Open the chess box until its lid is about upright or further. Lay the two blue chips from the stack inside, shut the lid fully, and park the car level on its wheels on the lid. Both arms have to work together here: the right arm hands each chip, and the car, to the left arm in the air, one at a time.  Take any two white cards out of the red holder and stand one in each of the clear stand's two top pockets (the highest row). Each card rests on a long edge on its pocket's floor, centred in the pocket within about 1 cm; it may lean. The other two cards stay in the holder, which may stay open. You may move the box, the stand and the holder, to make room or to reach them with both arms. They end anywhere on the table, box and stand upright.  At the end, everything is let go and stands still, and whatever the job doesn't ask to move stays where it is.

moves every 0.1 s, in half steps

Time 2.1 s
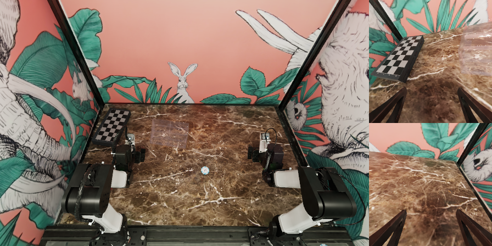C551 R596699378514545588599485492094 L437703377488544589599516506093

R505482475487504507466 L517482510485500494460
R511462451476510514466 L536464518471502490460
R515442433469514519482 L552442530460502485460
R518440427462516522500 L552440525454500483479
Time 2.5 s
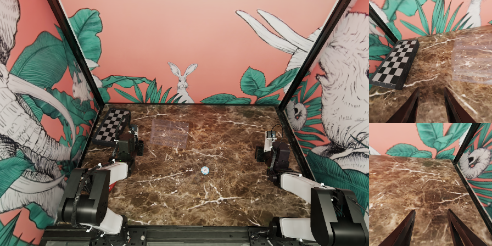C551 R598689373516550585599489488061 L443694384493551586599512501040

R515474412450516523500 L549472507443498484489
R512502397441514524500 L548498493433496485500
R505520413450510520500 L534518480444496489500
R504518415449508517500 L539524483442498488500
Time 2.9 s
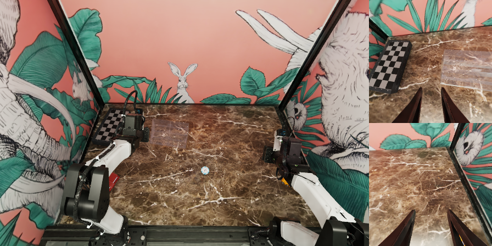C551 R602685363516567573598495482061 L451686389496568573600506500034

R502512416450508515500 L547518485441498487500
R504500415451508514500 L568504506443502491500
R505494413455508514500 L579496510447506496500
R504498424461506512500 L566508496453506498500
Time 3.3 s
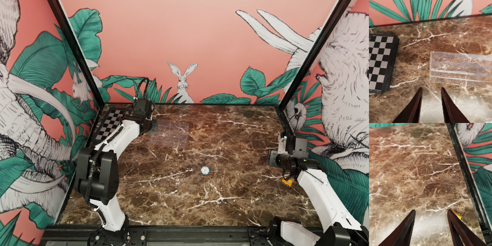C551 R604685354515580558598496479061 L460684395500581559600502496034

R502502423462504511500 L562522492452506503500
R500500427465502510500 L558526491451504505500
R500496431467502509500 L560522499456504505500
R497496448475500507500 L543518490466502504500
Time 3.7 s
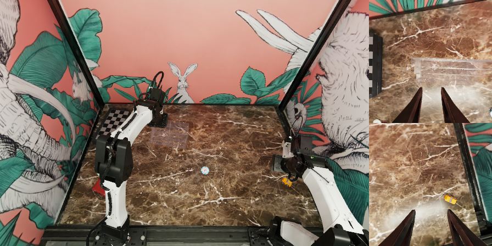C551 R605685344513590541597497475061 L473685401502591542600502491034

R496494454478498506500 L530516480469502503500
R498494460481498505500 L523514479470502504500
R500492463484500505500 L527510492474502501500
R499492469484498505500 L526514490476502502500
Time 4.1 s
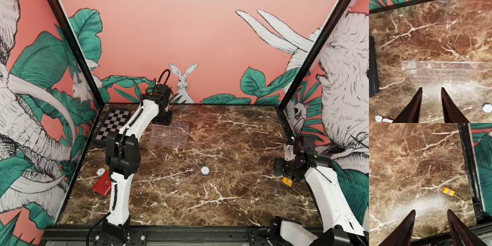C551 R606686339512594533597497474061 L477686402502594534599502488034

R497494473486498504500 L523516483476500502500
R498492478488498505500 L518514480477500503500
R497494480489498503500 L514512483480500503500
R499492481491498504500 L513512482480500503500
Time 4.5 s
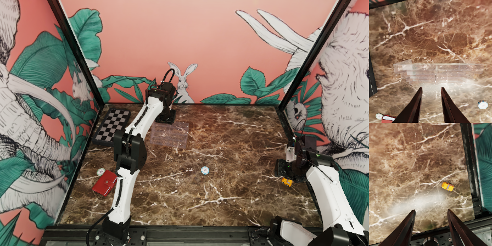C551 R606686337511595528596497474061 L481686404501596528599502487034

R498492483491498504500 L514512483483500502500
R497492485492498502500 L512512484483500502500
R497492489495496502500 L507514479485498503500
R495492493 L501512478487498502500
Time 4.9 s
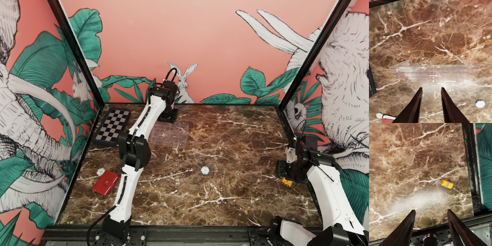C551 R606686335510596526596497473061 L483686404502597526599502486034

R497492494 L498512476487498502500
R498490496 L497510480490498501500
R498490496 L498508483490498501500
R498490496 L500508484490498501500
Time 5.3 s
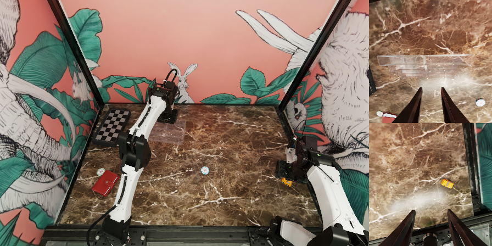C551 R606686335510596525596497474061 L482687403501597524599503486034

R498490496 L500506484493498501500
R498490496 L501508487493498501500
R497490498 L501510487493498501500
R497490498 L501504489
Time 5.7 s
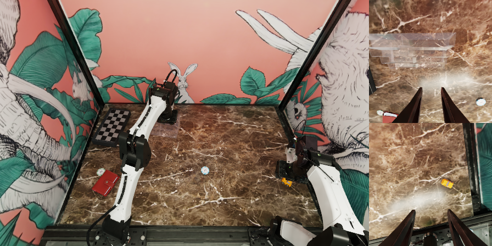C551 R606686335510596525597497474061 L482688403501597523599503486034

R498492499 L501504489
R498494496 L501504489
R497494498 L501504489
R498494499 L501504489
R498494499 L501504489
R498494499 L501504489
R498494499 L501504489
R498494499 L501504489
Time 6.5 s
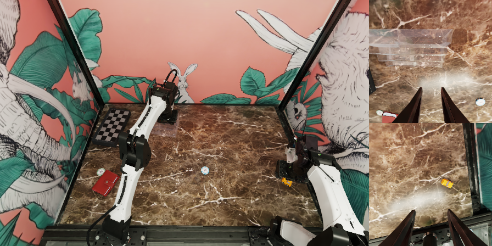C551 R606685335510596525597496475061 L482688403501597523599503486034

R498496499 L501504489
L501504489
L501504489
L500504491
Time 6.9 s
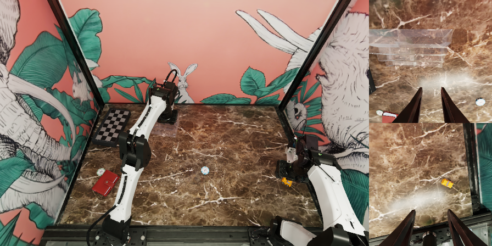C551 R606685335510596525597497475060 L482688403501597523599503486034

L479516509498500499484
L460526526503500499484
L462526527503502499491
L453518538508502498500
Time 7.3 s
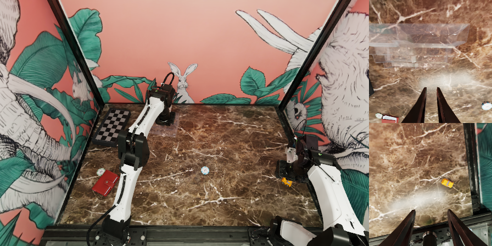C551 R606685334510596525597497475060 L478693405500598521599503487019

L459506544513504498500
L465510538511506497500
L470506533510506499500
L475508527508504498500
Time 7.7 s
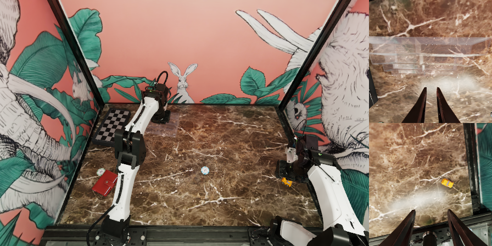C551 R606685334510596525597497475060 L473695410501597526599502486018

L480508523505504498500
L484512516
L489508512
L489514512
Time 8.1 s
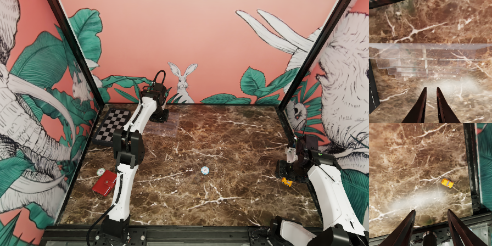C551 R606685334510596525597497475060 L471695412502596528599502486018

L486518513
L485520514
L484518516
L488512514
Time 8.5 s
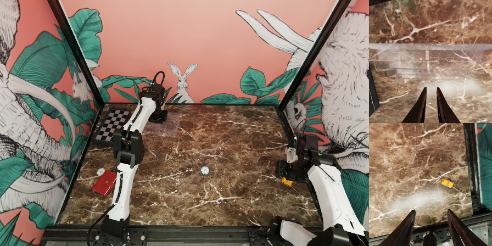C551 R606685334510596525597497475060 L470697413502596527599502486018

L493506512
L494504510
L495504509
L495506509
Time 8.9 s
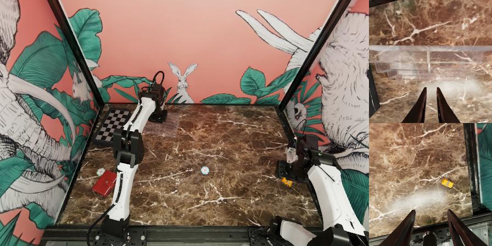C551 R606685334510596525597497475060 L470697413502596527599502485018

L495506509
L494506506
L494506506
L494506506
L494506506
L494506506
L494506506
L494506506
L495514513
L495522520497502501500
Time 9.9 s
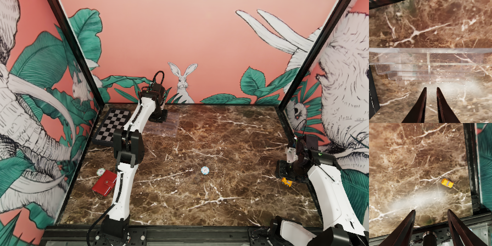C551 R606685334510596525597497475060 L470697414502596528599502485018

L494528522
L494534515493500501500
L492526498490500501500
L491522492490500501500
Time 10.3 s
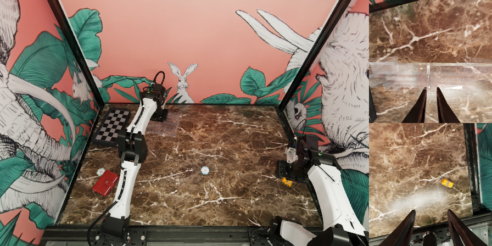C551 R606685334510596525597497475060 L470701419502596529599502485018

L492520491493500501500
L492516491495500502500
L493522492
L492512498
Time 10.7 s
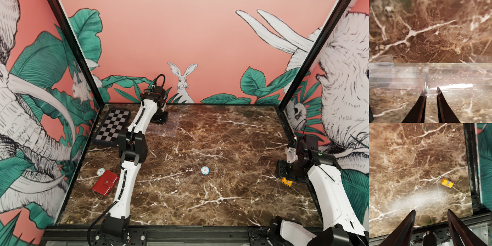C551 R606685334510596525597497475060 L470705418502597525599502485018

L493502501
L493508501
L494514499
L494514499
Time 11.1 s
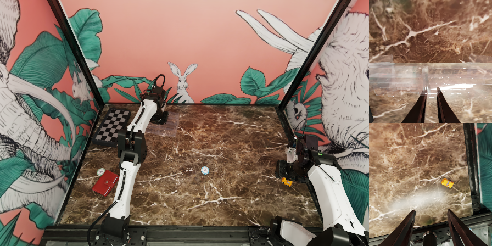C551 R606685334510596525597497475060 L470705418502596526599502484018

L494512499
L494514499
L494514499
L494514499
L494514499
L492512498
L494512499
L494514499
L494512499
L494514499
L494512499
L494514499
L494512499
L492518498
L489524499
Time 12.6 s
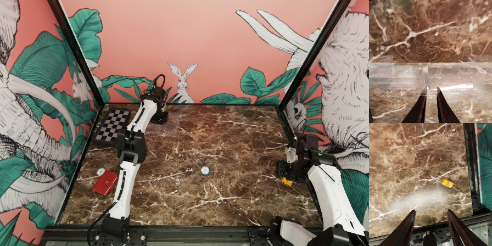C551 R606685334510596525597497475060 L470705418502596527599502484018

L489524499
L489524499
L490524497496498500491
L489524496496498500491
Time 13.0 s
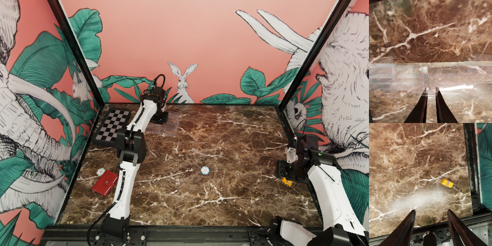C551 R606685334510596525597497475060 L470705418503596528599502484013

L490522494495498502489
L489522491493498501491
L492524491493498501495
L493524489493498501500
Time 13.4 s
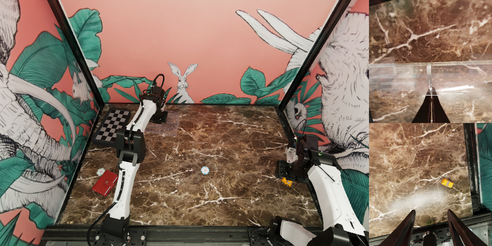C551 R606685334510596525597497475060 L469705419503596529599502484002

L493524489493498501500
L493524489493498501500
L493524489492498502499
L493524489492500502499
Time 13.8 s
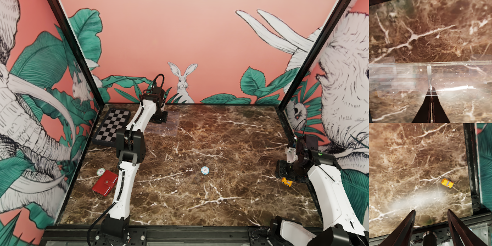C551 R606685334510596525597497475060 L469705419503596529599502484002

L494524490492500502499
L494522490492500502499
L493524489492500502499
L493522489492500502499
L493524489492500502499
L494524490492500502499
L494522490492500502499
L494524490492500502499
L493522489492500502499
L493524489492500502499
L493524489492500502499
L495508488493500501499
L495494488495500502499
L496480486
L499466486497500501499
L502454480500504500499
L507448476504508500499
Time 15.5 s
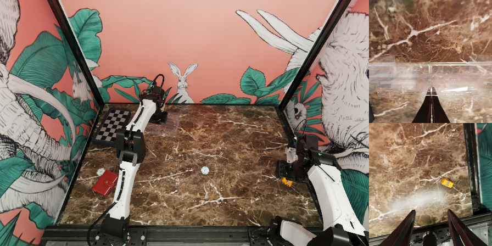C551 R606685334510596525597497475060 L469705417502597526599502485001

L514446462505520498499
L518444453505528498499
L521444459511530497499
L523444483514524496499
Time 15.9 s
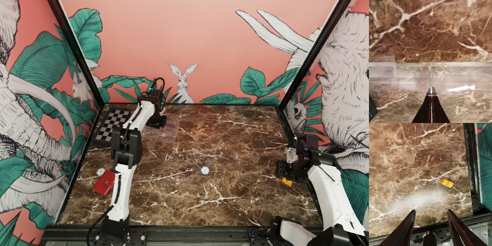C551 R606685334510596525597497475060 L469704408503598521597502475001

L526444491516522495499
L524446498516520495499
L521446491515520494499
L521444491515518494499
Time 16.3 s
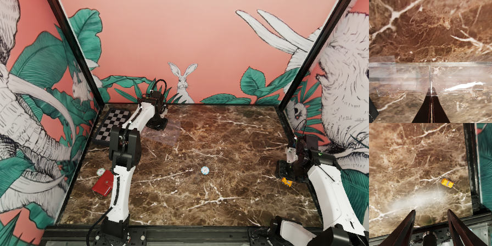C551 R606685334510596525597497475060 L470704406506598521595501468001

L522444494515518494499
L523444492515516494499
L523444492515516494499
L519446495515514494499
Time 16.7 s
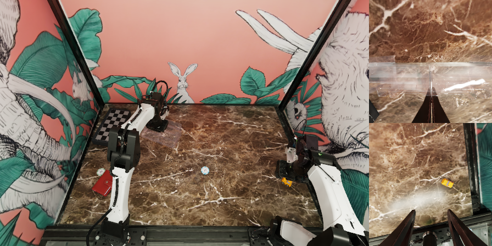C551 R606685334510596525597497475060 L471704403508598521593501462001

L517446503515510494499
L516446509515508494499
L515448511514506496499
L514448508514506496499
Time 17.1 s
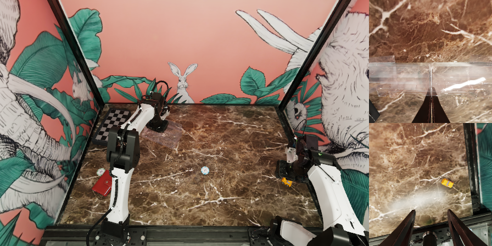C551 R606685334510596525597497475060 L471703402508597521592501460001

L514448508514504496499
L513448510514504496499
L513448510514504496499
L513448510514504496499
L513448510514504496499
L513448510514504496499
L511452509514504496499
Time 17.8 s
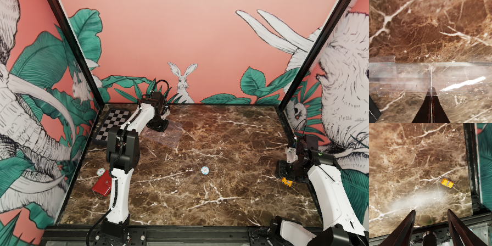C551 R606685334510596525597497475060 L472701402509597523591501459001

L507462508511502497499
L505480507506500497499
L502496505
L502502504
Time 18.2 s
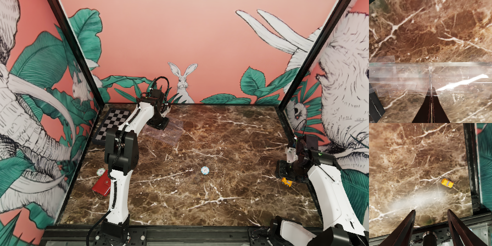C551 R606685334510596525597497475060 L473697403510596527591502459001

L501502503
L501502503
L501502503
L501502503
L501502503
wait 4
L508502482500516500499
L516502459500532500499
L525502440499548502499
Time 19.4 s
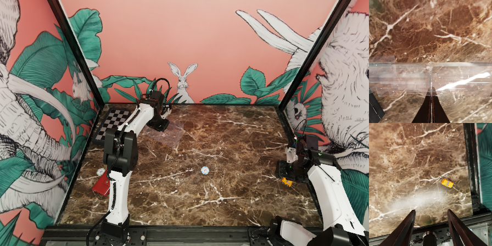C551 R606685334510596525597497475060 L474698401512596526589501454001

L530496434500556500499
L534492439504560498499
L533496438504560498499
L532500435501560498499
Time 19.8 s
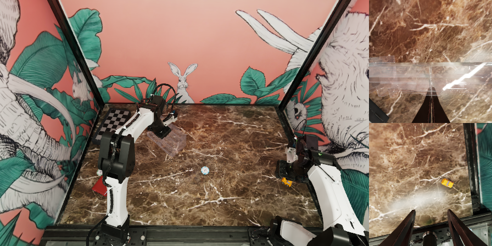C551 R606685334510596525597497475060 L478697389519596521571501430001

L532502435501560498499
L533502434501560498499
L532504431500560500499
L531502428498562499499
